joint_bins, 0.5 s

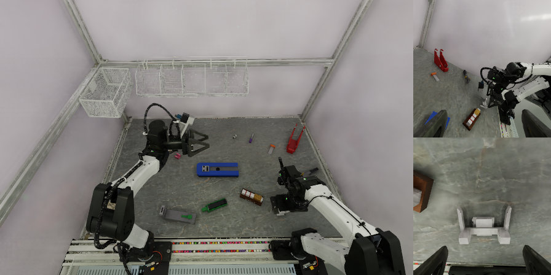R joints 11 63 37 -63 0 8, 147 -275 52, 0 0 -100, 6 -100 0, 89. L joints -13 87 59 30 75 -30, 326 59 310, 3 -100 0, -87 -3 50, 85. Camera -118 54 881, 63 0 -78, -1 -100 -1

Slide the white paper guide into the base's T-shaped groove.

130 135 116 150 130 128 251 128 128 128 128 128 128 239
